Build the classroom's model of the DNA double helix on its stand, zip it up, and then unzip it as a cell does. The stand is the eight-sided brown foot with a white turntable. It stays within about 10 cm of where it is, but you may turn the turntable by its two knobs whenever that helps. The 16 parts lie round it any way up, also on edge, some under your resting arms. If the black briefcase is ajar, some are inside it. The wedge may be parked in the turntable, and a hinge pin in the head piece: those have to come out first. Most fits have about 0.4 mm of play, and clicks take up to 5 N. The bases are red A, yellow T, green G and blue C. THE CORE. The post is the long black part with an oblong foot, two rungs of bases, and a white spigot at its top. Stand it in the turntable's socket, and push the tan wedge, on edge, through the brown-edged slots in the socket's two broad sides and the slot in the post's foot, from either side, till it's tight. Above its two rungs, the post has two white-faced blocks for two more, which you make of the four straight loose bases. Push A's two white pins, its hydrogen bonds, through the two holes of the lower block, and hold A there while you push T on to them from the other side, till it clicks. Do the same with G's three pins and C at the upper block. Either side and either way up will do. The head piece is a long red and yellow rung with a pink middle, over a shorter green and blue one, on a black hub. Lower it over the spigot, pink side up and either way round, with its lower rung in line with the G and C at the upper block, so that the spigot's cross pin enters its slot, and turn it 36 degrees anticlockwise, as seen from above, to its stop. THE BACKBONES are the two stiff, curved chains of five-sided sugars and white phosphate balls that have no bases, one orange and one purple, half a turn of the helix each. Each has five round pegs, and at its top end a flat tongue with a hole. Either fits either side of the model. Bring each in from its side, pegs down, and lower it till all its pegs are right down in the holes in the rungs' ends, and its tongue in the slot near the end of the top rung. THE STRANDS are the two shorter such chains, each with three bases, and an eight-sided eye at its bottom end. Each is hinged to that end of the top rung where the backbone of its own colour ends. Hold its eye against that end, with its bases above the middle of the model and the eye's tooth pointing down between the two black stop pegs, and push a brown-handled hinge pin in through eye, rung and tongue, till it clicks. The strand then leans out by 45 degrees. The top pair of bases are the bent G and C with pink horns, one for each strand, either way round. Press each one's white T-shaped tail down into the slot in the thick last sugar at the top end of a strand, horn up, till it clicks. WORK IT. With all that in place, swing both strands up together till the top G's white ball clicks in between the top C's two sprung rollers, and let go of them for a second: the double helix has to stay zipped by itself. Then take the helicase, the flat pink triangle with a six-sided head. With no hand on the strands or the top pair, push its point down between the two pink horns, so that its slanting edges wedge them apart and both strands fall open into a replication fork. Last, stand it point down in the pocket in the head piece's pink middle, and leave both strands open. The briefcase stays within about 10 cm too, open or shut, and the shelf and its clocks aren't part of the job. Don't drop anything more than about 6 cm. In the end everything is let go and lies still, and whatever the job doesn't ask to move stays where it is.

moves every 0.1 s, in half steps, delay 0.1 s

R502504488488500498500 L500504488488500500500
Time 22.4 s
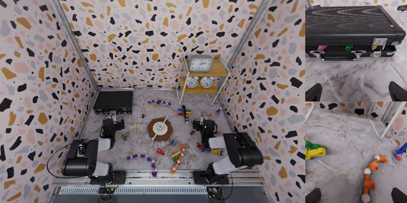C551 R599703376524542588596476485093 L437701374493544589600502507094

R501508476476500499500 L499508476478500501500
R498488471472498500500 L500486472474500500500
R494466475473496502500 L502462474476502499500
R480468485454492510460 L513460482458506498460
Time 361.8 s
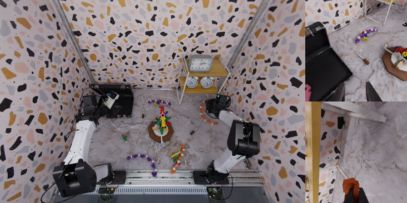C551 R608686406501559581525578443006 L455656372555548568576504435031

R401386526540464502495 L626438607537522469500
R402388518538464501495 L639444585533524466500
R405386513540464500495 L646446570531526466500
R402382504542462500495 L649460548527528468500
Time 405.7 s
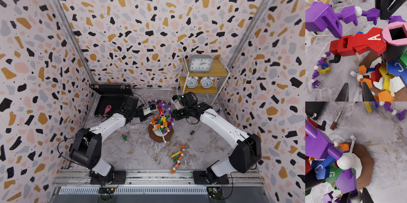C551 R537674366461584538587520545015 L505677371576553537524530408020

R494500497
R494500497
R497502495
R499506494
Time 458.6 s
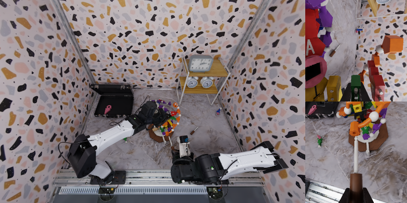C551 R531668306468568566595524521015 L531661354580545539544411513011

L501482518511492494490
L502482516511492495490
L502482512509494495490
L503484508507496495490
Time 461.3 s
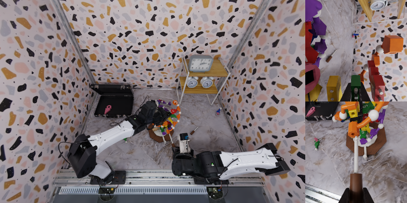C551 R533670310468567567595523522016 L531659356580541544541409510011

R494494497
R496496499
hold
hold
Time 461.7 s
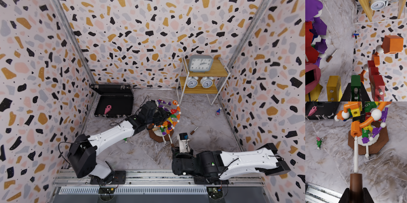C551 R532669310466567566594525523016 L531659356580541544541409510011

hold
R500498502502502502500
R499496504
R499498504
R499498504
R499498504502502500500
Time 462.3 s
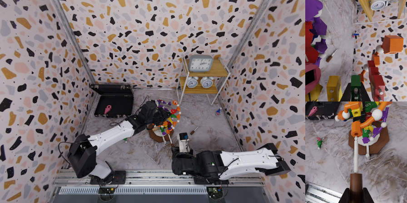C551 R531669310466567566594525522016 L531659356580541544541409510011

R499498504
R499498506502502498500
R499500506
R499500506
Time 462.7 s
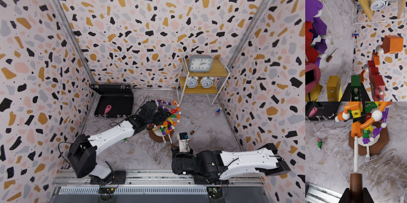C551 R531669310466567566594526522016 L531659356580541544541409510011

R499500504503502496500
R499500504
R499500504
R501502506
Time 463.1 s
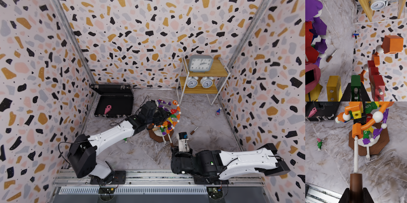C551 R531669311467567566594525522016 L531659356580541544541409510011

R501502508503504494500
R499500510503504494500
R499500510503504494500
R499498510
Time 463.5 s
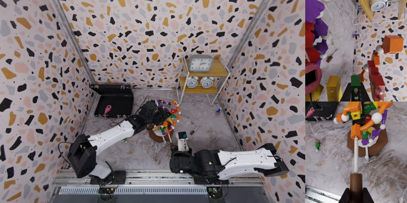C551 R531669312469567567595523520016 L531659356579541545541410510011

R497500508
R497500506
hold
hold
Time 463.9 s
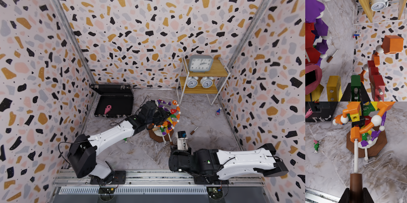C551 R530669313470567568595522520016 L531659356579541545541410510011

hold
R493498505 L502498498500502500490
R489498508500496500500 L502500498500504500490
R488496510 L502500500
R488498510500494502500
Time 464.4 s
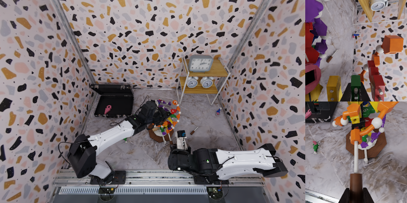C551 R530669314471567568596521520016 L531658356580541545541409510011

R489498508498494502500 L502502500
R486498510497494504500 L502504500
R486498510497494506500 L502504502
R486498510497496506500 L502506502
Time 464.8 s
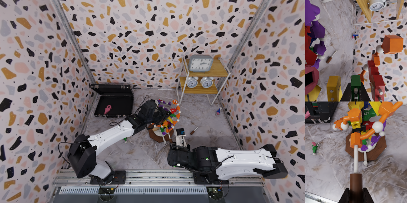C551 R530668316471567568596520521016 L530658357579540545541409509011

R489500508497496506500 L504506501496504501490
R491502509497498506500 L507508497494506501490
R495502509495498505500 L507510495494506501490
R497504510495500503500 L509514493492506501490
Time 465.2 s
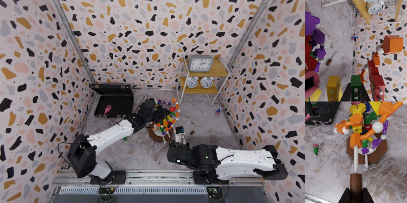C551 R529668319470567568595521522016 L529657359579540547541409507011

R499506510 L512516490492506501490
R499506510 L514516488492508501490
R499506508 L512516486492508499490
R497504506 L510512485492506499490
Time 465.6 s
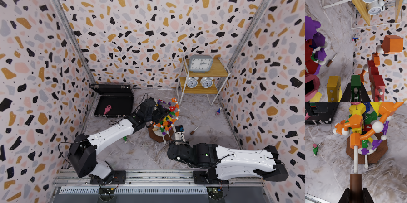C551 R529668320470568567595521522016 L529657359579540546542409508011

R497502506 L508510485494506499490
R498504502 L501510496
R498504502 L500510500
R498504502 L500510500
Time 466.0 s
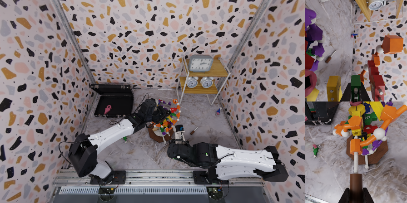C551 R529668320470568567595521521016 L531657358581540543541409508011

R498504502 L500510500
L498508500
L498506500
L498504498
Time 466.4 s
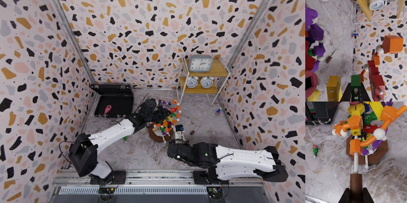C551 R529668320470568567595522521016 L531658358580541543541409509011

L498504498
hold
hold
hold
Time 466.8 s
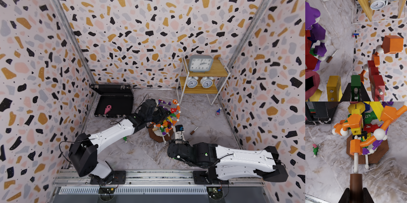C551 R529669320470568567595522521016 L531658358580541543542410509011

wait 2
R499494504 L500496502
R501492506498500502500 L499492506
R501492504 L499492506
R502492502 L501492504
R502492500 L501492504
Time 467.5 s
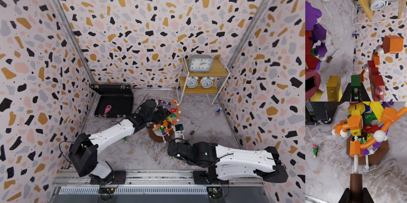C551 R529669321469568566595522521016 L530659358580541543542410510011

R502492498 L499492504
R502492498 L499492506
R500492498 L499492506
R500492498 L499492506
R500494498 L499492506
R500496498 L499496506
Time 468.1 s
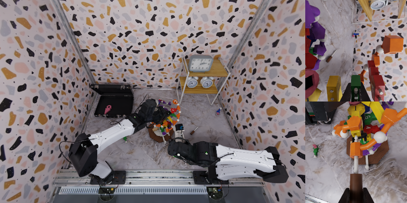C551 R529668321469569566595523521016 L531658357580541543541409510011

L499498506
L499500506
L499500506
L497500506
L497500506
L497500506
L497500504
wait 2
R498502498 L498502500
R498504498500500502500 L498506498
R498504498 L498504498
R500504500 L496504497
R500504500 L496506499
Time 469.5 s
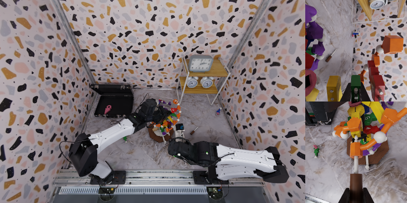C551 R529668321469568566595523520016 L531658357581541542541409510011

R500504500 L496506499
R500504500 L496506499
R500504500 L496506499
R500504500 L496506499
R500504500 L496506499
L496504499
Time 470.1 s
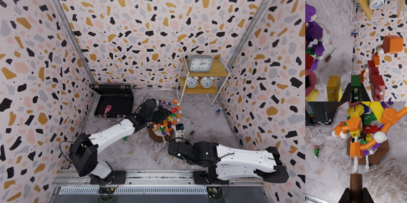C551 R529668321469568566595524520016 L531658357581541542541409509011

L496502499
L496500499
L496500499
L496500501
hold
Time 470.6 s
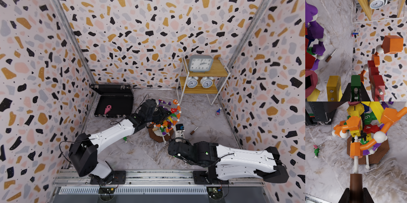C551 R529668321469568566595524520016 L531658357581541542541409509011

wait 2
R498500500
R494500501500498502500 L498502502500498502490
R496500501 L497502504
R497500504500498500500 L497502504
L497502504
hold
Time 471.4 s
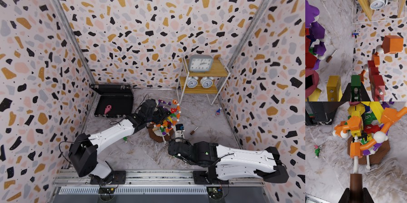C551 R528668321468568566595524520016 L531658357581541543541409509011

R497498504 L499500504
R497498504500500498500 L499500504
R497498504 L501500504
R495498503
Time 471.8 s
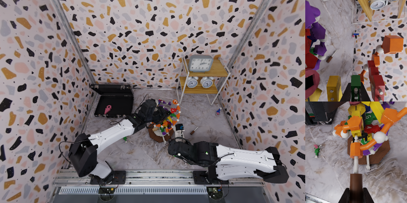C551 R528668321468568566595524521016 L531658357580541543542410509011

R495498507 L501500504
R495498509 L501498506
R495498509500502498500 L501498508
R495496507 L500498512
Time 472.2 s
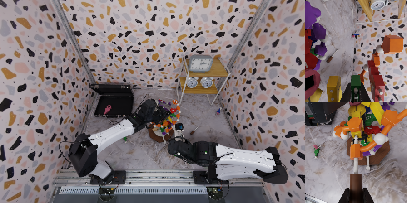C551 R528669322469568566595524521016 L530658357580542543542410509011

R495496507501502496500 L500498516
R495496507 L499496518
R495496507501504496500 L499498518
R497498508 L501498518
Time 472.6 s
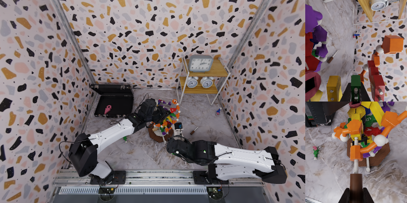C551 R527669323470568566595523520016 L530658358580542543542410509011

R497496506 L502498516
R499496504 L502498512
R498496502 L502498512
R498496502 L503498510
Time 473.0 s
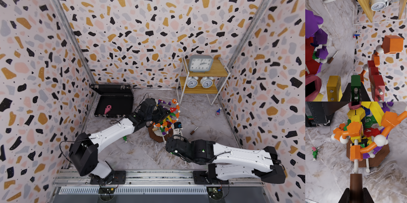C551 R527669324471569567596522519016 L530659359580542543542410509011

R498496502 L503498510
R498496502 L501496510
R498496500 L501496508
L501496506
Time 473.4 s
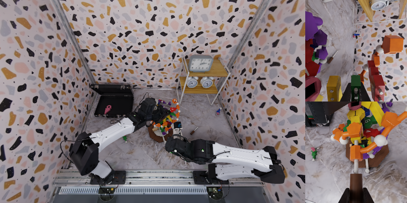C551 R527669324472569567596521519016 L530659359580542542542410509011

L501496504
L499496504
L499498504
L499498504
L499498504
L499498504
L499498504
hold
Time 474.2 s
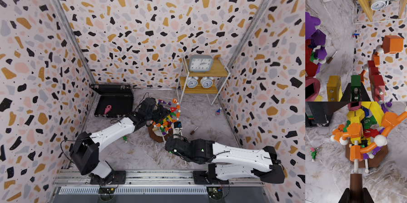C551 R527668324472569567596521518016 L530658360581542542542410509011

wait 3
R496500499498496500500 L499498504
R494500501498492500500 L499500506
R493500503498492500500 L497500508
R493500503496492499500 L497500508
R495500503496492501500 L497500506
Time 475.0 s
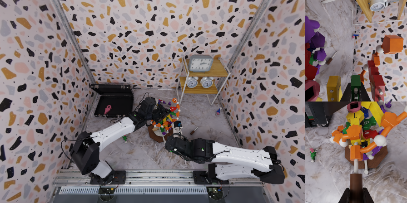C551 R528668325473569567596520518016 L530658361581541543541409509011

R497500504496494501500 L497502506500498502490
R497500504498494502500 L497502504
R497500504498494502500 L497502504
R498500502496494501500 L498504502
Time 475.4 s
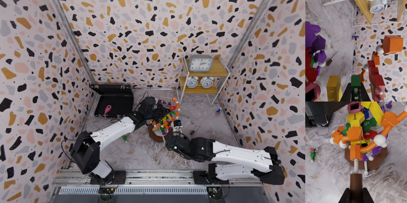C551 R528668326472569566596520519016 L530658362580541543541409509011

R498502500496494501500
R498502498498494502500 L500504498
R498502498 L500504498
R499502496 L501504496
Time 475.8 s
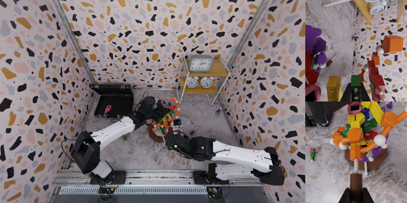C551 R528668327472570566596520520016 L530658362580541544541409510011

R497502495 L501504496
R497502495 L501504496
L501504496
L501504496
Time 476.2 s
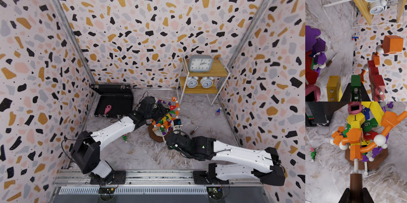C551 R528668327471570565596520521016 L530658363580541544541409510011

L501504496
L501504496
L501504496
L500504498
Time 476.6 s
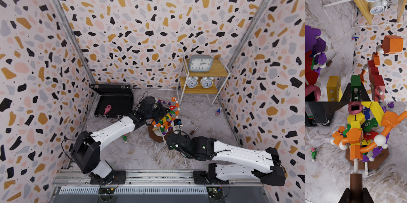C551 R528668327470570565595521521016 L530658362580541544541409510011

L493526495491498519490
L485548492484496538490
L489546494486496542490
R504504501 L493540495488498541490
R504504501 L496532497491498537490
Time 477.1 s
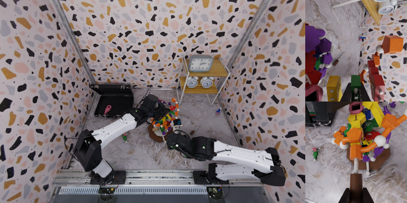C551 R527668327469570565595522522016 L530660363574552543551415514011

R504502501 L500526498491500533490
R504504501 L504520501491500531490
R504502501 L508514501494500527490
R504502501 L504510501495498520490
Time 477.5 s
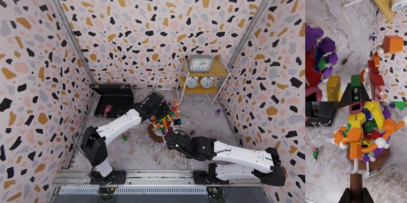C551 R527668327469570565595522521016 L531662363564566539565426516011

R502502498 L500506500499496510490
L498504500
hold
hold
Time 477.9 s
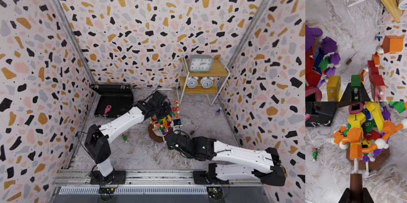C551 R527668327470570565595522521016 L532662363562568539568429517011

hold
hold
hold
hold
hold
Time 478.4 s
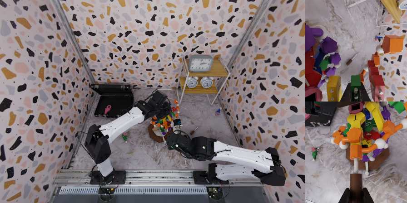C551 R527668327470570565595521522016 L532662363561568539568429517011

hold
L498502500500500502514
L498502500500500500512
L498502500500500500510
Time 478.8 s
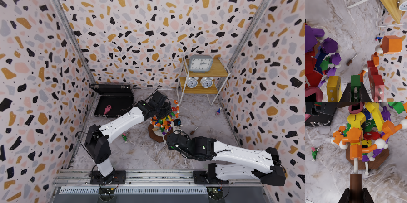C551 R527668327470570565595521522016 L531662364560569541569430518022

L503502494
L503502490496504499500
L503502490496504499500
L502498488496506497500
L498492488498506498500
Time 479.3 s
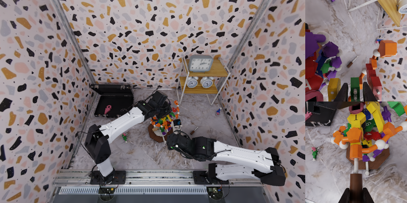C551 R527668327470570565595521522016 L531662364560568542569429518022

L492488485
L486480482501504496500
L479472479503502494500
L475462474505502495500
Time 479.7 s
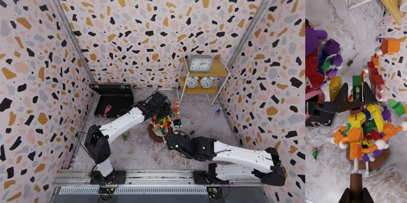C551 R527668327470570565595521522016 L531663363560569540569430518022

L470458471505504495500
L466464467504506499500
L440474443499514508500
L416478421496522516500
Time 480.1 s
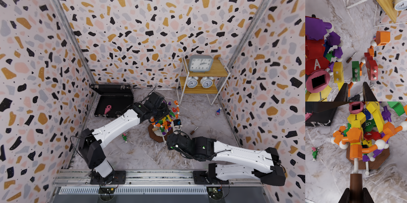C551 R527668327470570565595521522016 L526658358562567540568428515022

L384504408495538523500
L367532402492552529500
L365566400488560529478
L376580395484568526478
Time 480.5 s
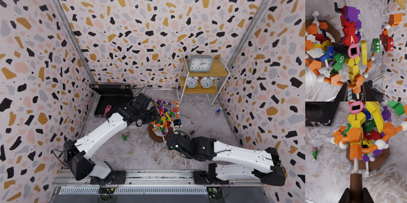C551 R527668327470570565595521522016 L507660348559575529577437504007

L398590396484576512493
L413590403486582498500
L428598425489574478500
L439598445492566460500
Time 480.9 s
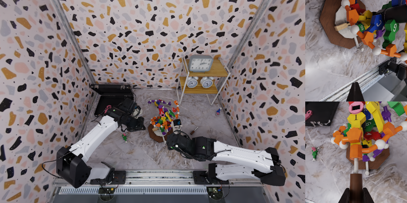C551 R527668327470570565595521522016 L491675338559581506581442489000

L482596501492544456500
L521592552492526458500
L549566568494512469500
L553546564495504477500
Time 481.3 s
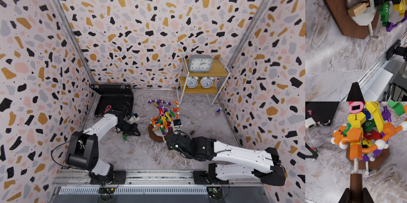C551 R527668327470570565595521522016 L485695339568572487570430484000

L554524558501502482500
L558516559500502484500
L554518546498500486500
L550518533496500487500
